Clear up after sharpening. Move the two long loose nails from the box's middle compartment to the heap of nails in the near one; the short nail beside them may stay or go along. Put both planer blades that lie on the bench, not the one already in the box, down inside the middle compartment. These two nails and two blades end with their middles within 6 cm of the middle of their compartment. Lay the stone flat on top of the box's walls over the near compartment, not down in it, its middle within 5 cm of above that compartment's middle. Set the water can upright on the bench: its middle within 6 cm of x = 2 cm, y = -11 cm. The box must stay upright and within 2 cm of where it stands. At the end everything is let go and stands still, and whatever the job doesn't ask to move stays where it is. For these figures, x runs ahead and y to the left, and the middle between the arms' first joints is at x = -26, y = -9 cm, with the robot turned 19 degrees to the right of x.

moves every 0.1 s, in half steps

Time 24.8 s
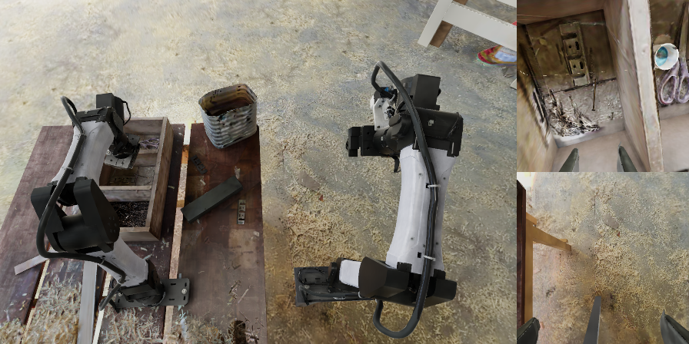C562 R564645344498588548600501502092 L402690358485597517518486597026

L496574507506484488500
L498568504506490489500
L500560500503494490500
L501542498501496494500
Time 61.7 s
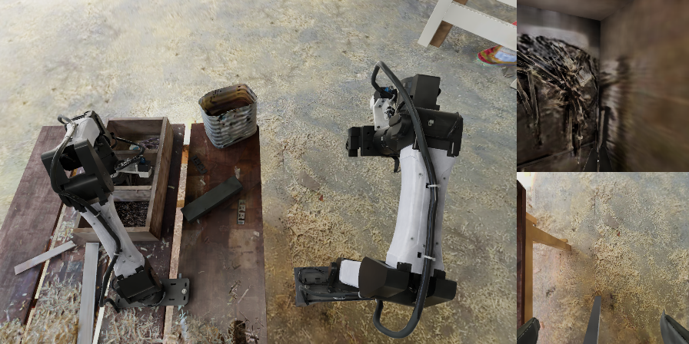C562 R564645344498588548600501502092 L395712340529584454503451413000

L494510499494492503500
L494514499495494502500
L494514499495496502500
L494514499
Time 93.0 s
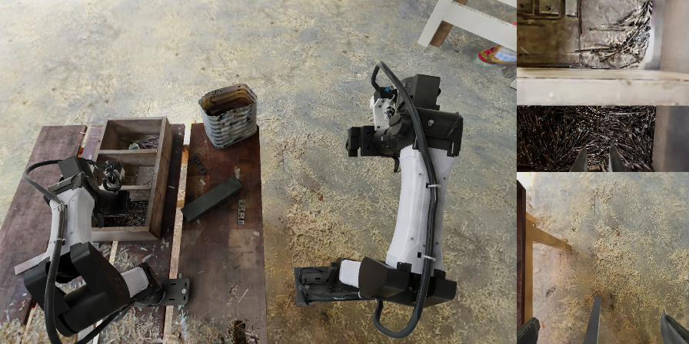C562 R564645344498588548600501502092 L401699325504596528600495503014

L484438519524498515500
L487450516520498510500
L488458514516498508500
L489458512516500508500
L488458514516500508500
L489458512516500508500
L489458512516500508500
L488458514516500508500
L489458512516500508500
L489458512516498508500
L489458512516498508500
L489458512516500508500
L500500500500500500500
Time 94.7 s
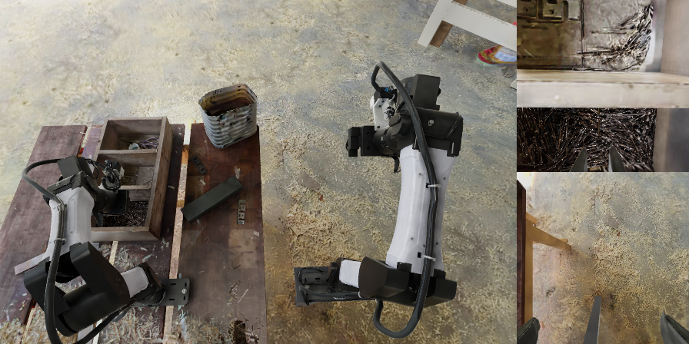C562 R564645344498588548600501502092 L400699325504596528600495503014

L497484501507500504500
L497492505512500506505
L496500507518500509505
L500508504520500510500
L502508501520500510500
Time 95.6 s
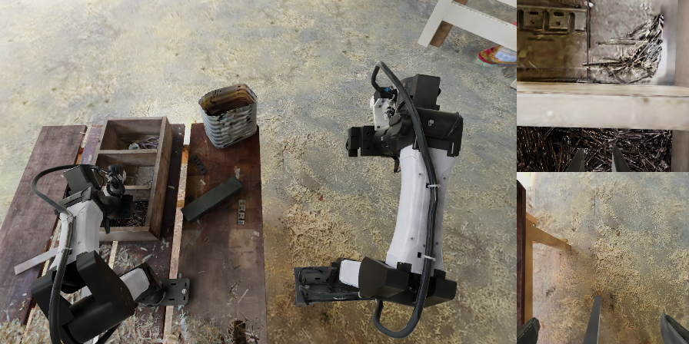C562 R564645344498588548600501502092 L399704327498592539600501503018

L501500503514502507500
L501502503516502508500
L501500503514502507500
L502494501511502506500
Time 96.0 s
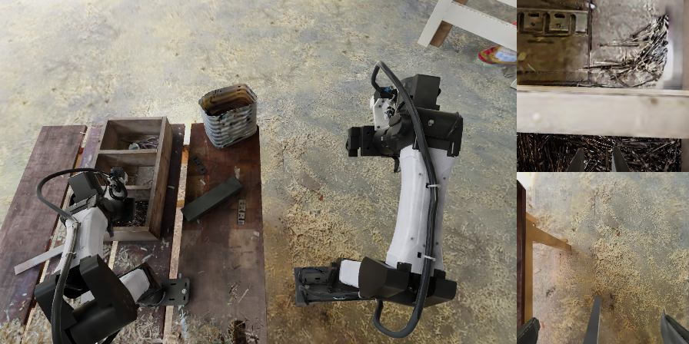C562 R564645344498588548600501502092 L399707327495590543600504503018

L502488501509502505500
L501486503507502504500
L501484503507502504500
L501484503507502504500
L501484503507502504500
L501484503507502504500
L501484503507502504500
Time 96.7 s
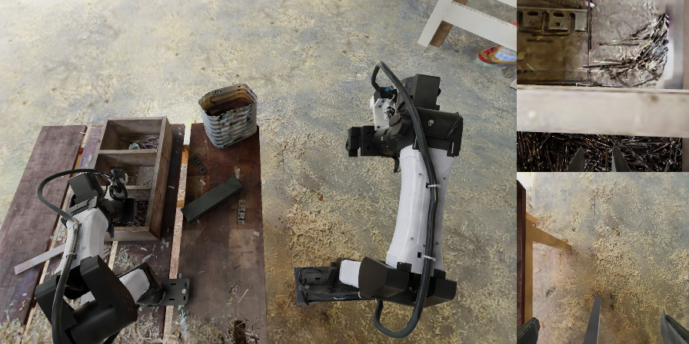C562 R564645344498588548600501502092 L399707327495590544600504503018

L501484503507502504500
L501488503505502503500
L502496501
hold
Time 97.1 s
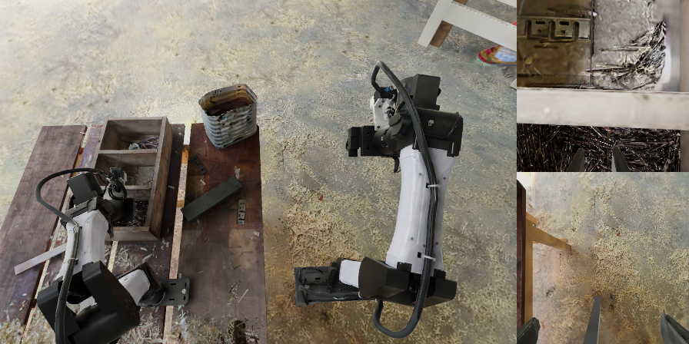C562 R564645344498588548600501502092 L399705328494589546600505503018

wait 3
L507508499496502498500
L510516498493504496500
L510526494489504494500
L509534491486502493500
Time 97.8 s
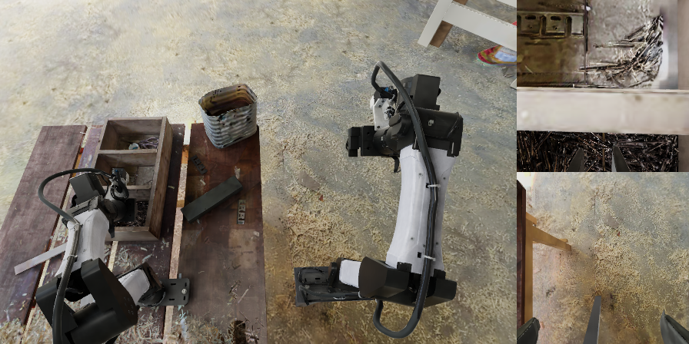C562 R564645344498588548600501502092 L400707327496590544600504502018

L507536490484502492500
L506532492486502493500
L505528491488500494500
L505526491489500494500
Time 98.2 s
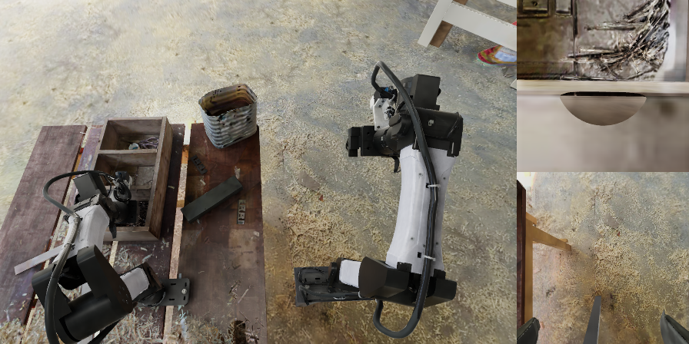C562 R564645344498588548600501502092 L401711326499592538600500502018

L504522493489500494500
L504520493491500495500
L503514495493500496500
L503514495493500496500
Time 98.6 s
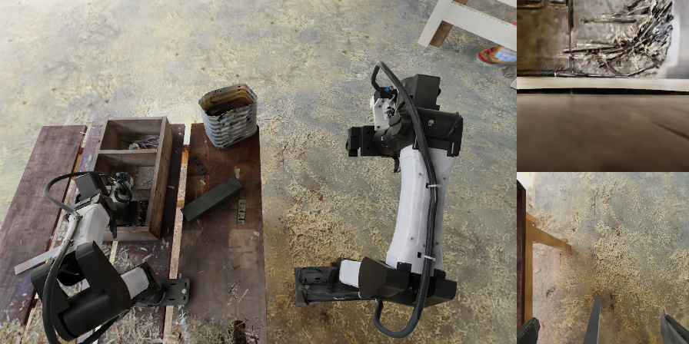C562 R564645344498588548600501502092 L401712326500593536600499502018

L503516495493500496490
L503516495493500496490
L501516494493500496488
L499516493492500498493
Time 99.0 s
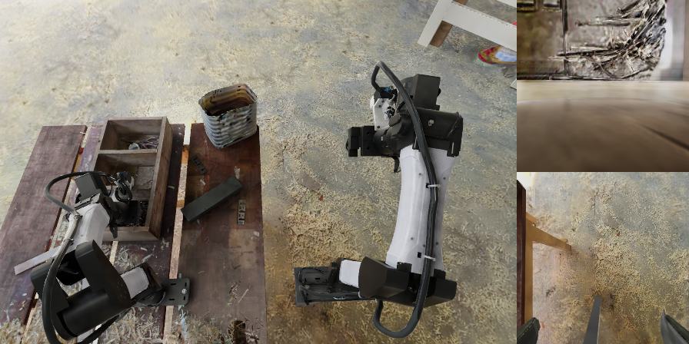C562 R564645344498588548600501502092 L402712326502593537600497501003

L497516492492500498500
L497516492491500500500
L497516492491500500500
L490494497500498504498
L485474503509496509498
L483458507515496515498
L484450510519498515498
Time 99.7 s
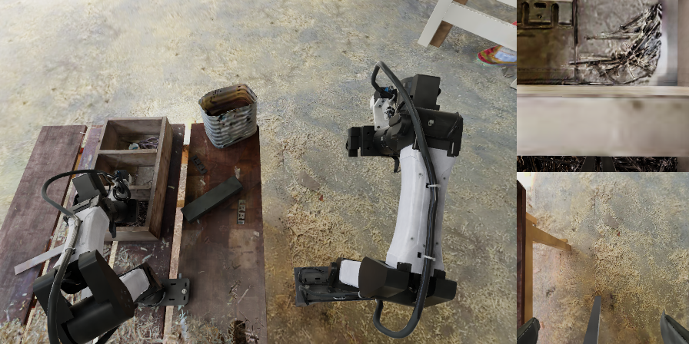C562 R564645344498588548600501502092 L401708327498590543600502501003

L487422507504498509498
L491394504490498502498
L483366520489504503498
L478360534491512504498
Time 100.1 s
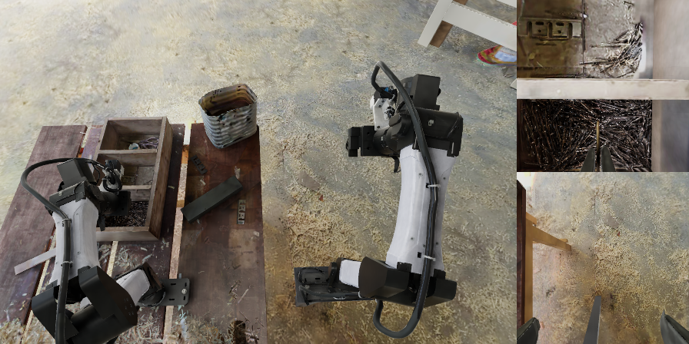C562 R564645344498588548600501502092 L401692326500593537600500500003

L479404532488526505498
L477438535492540507498
L478464534494548508498
L479472532495554506498
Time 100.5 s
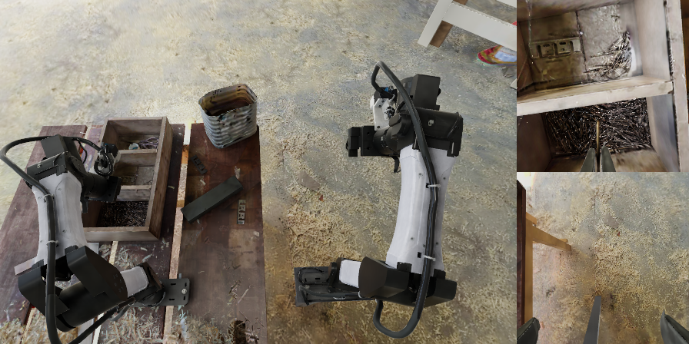C562 R564645344498588548600501502092 L399683330505596529598501482003

L479478532497554505498
L478480534497556505498
L479484532497556505498
L478486534500556504498
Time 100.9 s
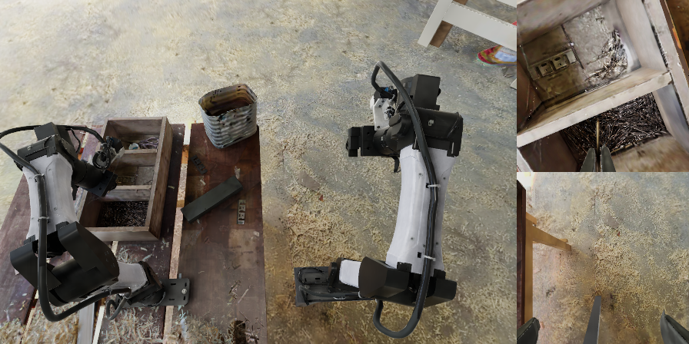C562 R564645344498588548600501502092 L397681334510597523590501457003

L477490531500556504498
L477490531498556504498
L477490531498556504498
L477492531498556504498
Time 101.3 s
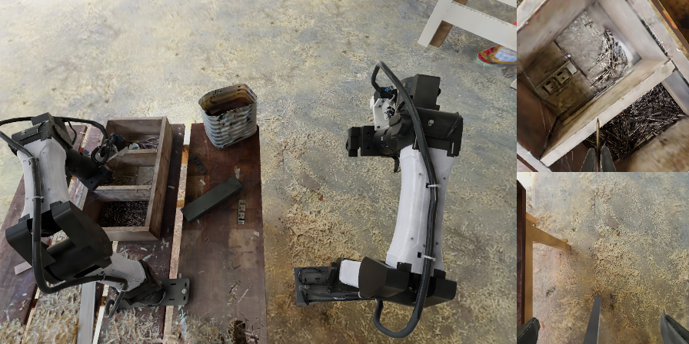C562 R564645344498588548600501502092 L394681338515598517575500434003

L477492531498554504498
L477492531498554504498
L477494531498556504498
L475496530498556504498
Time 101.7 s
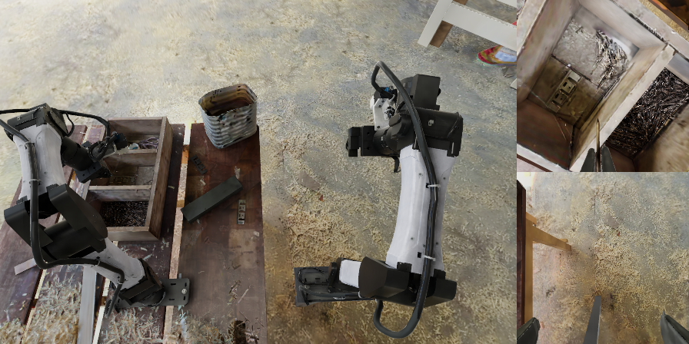C562 R564645344498588548600501502092 L392680342518598510555498417003

L476500528495556504498
L474502527495554506498
L477506526495554506498
L480508526495552506498
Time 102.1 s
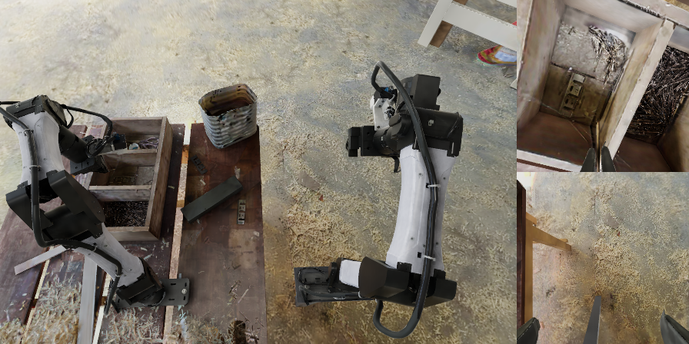C562 R564645344498588548600501502092 L389680345518598502532496405003

L482516522492550507498
L481522519489548508498
L485528512489536508498
L488528505490526506498
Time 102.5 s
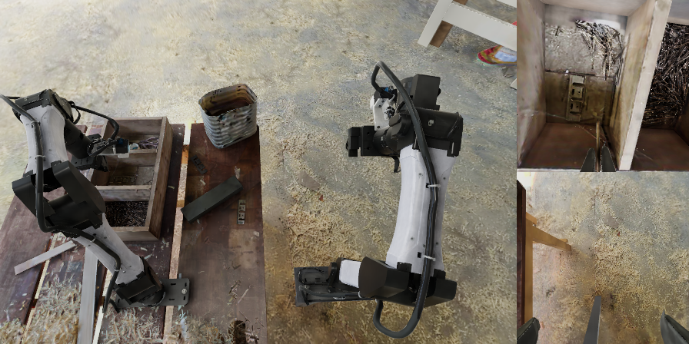C562 R564645344498588548600501502092 L388683348515599494512492401003

L490524502493516505498
L493524501492512503498
L494530499490510502498
L496534498488508501498
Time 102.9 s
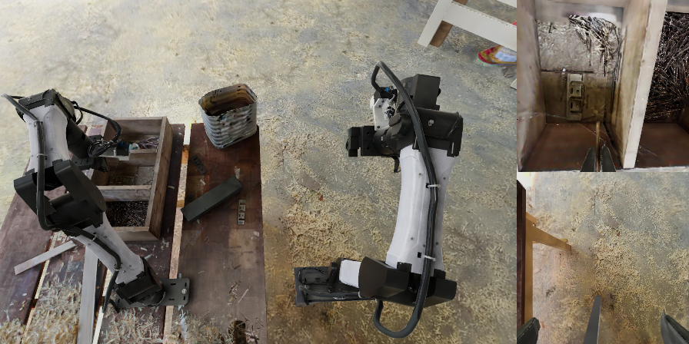C562 R564645344498588548600501502092 L387685348512599492507491401003

L497536496487508500498
L497530496488506501498
L497524496491504500498
L497518496494504499498
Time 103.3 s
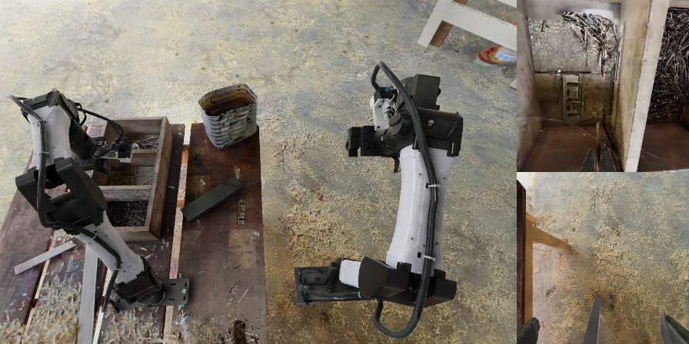C562 R564645344498588548600501502092 L387687347512599489506489401003

L499518497494504499498
L499516497494502499498
L499516497494502499498
L498514499494502499498
L499514497494502499498
L498514499494502499498
L498514499494502499498
L498514499494502499498
L497514501
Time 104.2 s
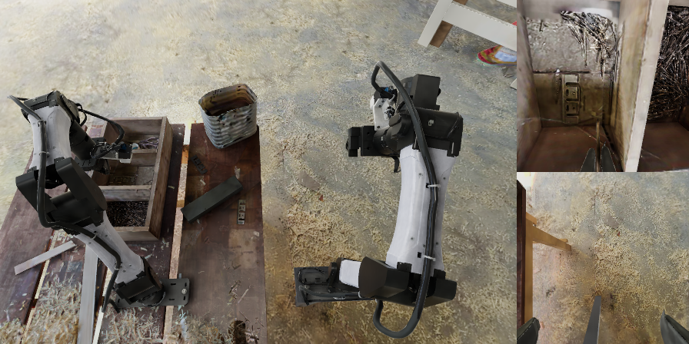C562 R564645344498588548600501502092 L387687347511599489505488401003

L497514501
L499512502
L499508502
L499506502
L499506502
L497506501
L497506501
L499508502
L499508502
L497506501
L497506501
L497508501
L500500500505494494498
L502492496511488488498
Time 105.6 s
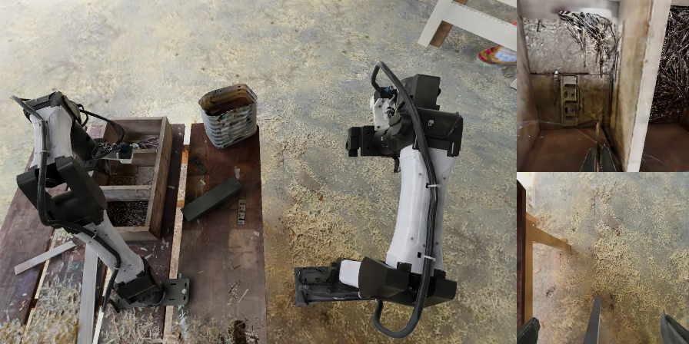C562 R564645344498588548600501502092 L387689347512598488505487401003

L508490493516480479498
L506482492518472473498
L508478493522468471498
L512476495525466470498
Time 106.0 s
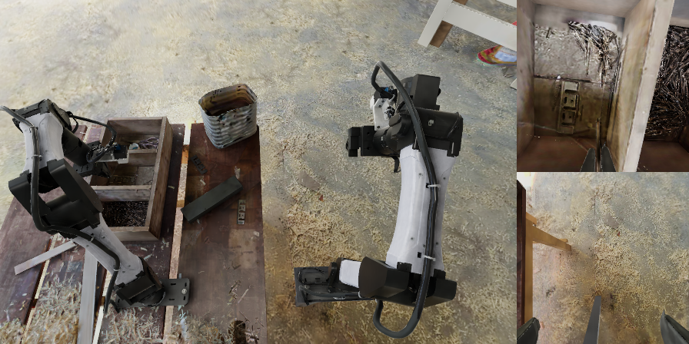C562 R564645344498588548600501502092 L387689346525597496515492401003

L515478497524466467498
L515476497524466467498
L514476498524466467498
L514474498525464466498
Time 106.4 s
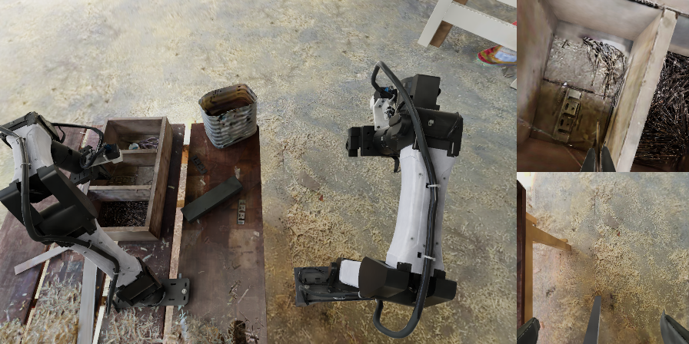C562 R564645344498588548600501502092 L388689344538592510530498405003

L514474498525464466498
L514472498525464466498
L515472501524466467498
L515470501524466467498
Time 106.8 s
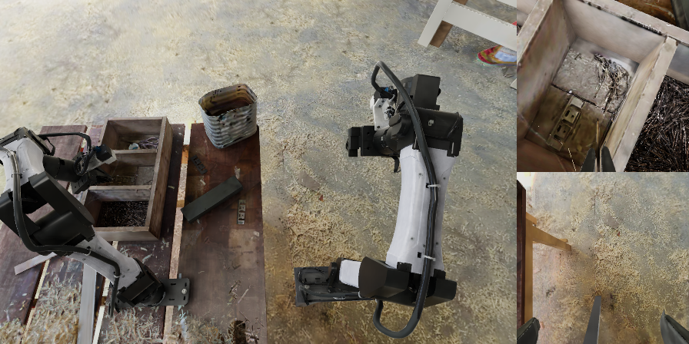C562 R564645344498588548600501502092 L390689343549584526545501411003

L513470500525466466498
L512470499525464466498
L509470500525464466498
L511468501525466466498
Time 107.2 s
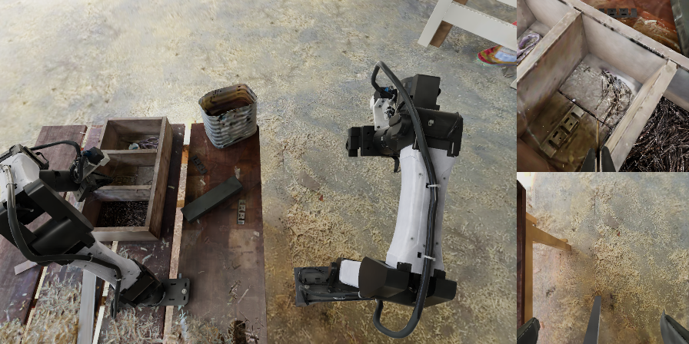C562 R564645344498588548600501502092 L391688342555573542560502420003

L510468503522468466498
L508468502520470470498
L505476503515478476498
L503484504507486481498
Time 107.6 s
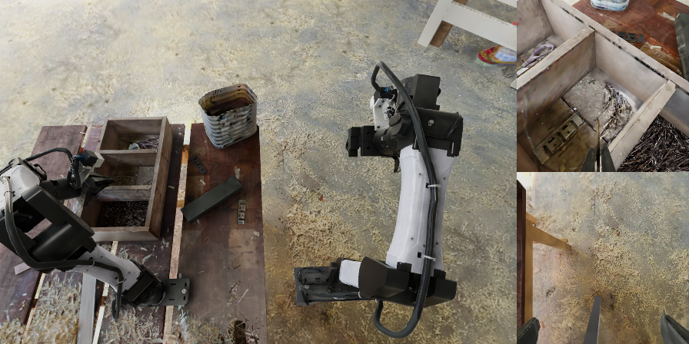C562 R564645344498588548600501502092 L392687341557563553569499427003

L500486504506492488498
L498486504505494491498
L496488503504494493498
L496490503503494495498
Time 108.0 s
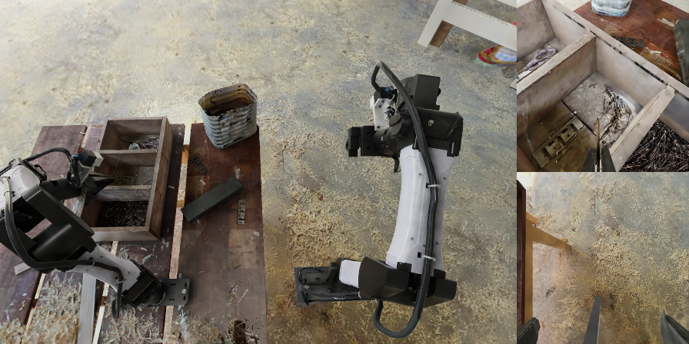C562 R564645344498588548600501502092 L392687342558561554569499428003

L496490503503494495498
L496490503503494495498
L497490501503494495498
L497490501503494495498
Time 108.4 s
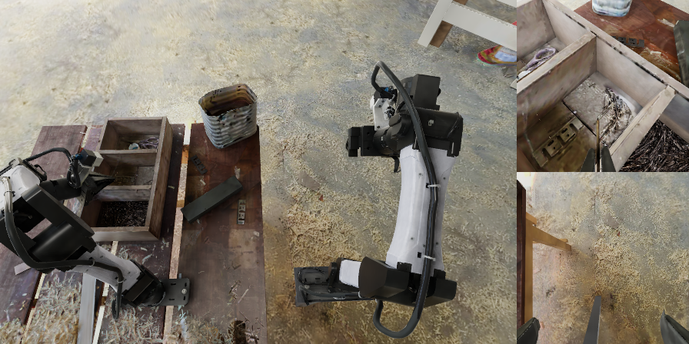C562 R564645344498588548600501502092 L392687342558561554569498428003

L497490501503494495498
L497490501503496495498
L497490501505496496498
L496490503505496496498
L496490503505494496498
L497504501500494491506
L497516501496496487500
L497524501493496483500
L496530503493494483500
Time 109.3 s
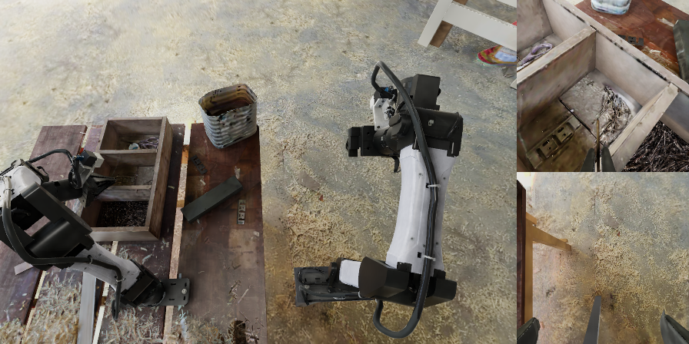C562 R564645344498588548600501502092 L392689342560560553570494428003

L495516502498494487500
L496522498493496487500
L496528495490496488500
L496530495489498490500
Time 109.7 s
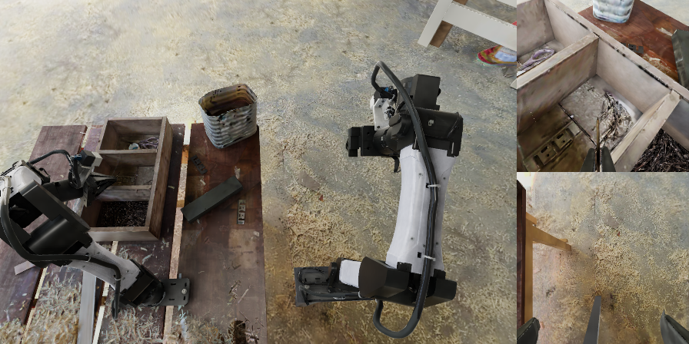C562 R564645344498588548600501502092 L393689343562556555570492429003

L493532492488498494500
L494534490488498494500
L495532488488498494500
L495532488486498493500
